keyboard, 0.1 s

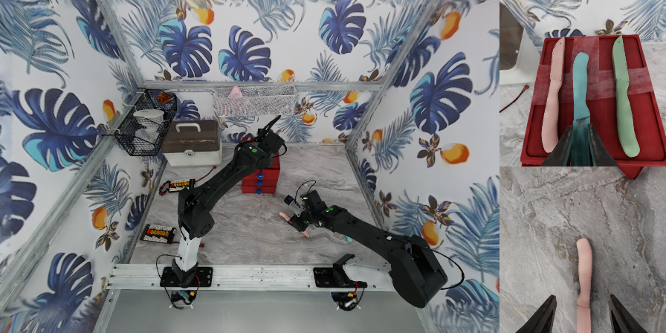R 201 811 354, -36 87 33, 68 0 74, 52. L 37 603 550, -3 68 73, 100 6 -1, 18. Camera 862, 0 77 63, 100 0 0

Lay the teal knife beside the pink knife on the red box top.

L> d1 f2 w4 x18
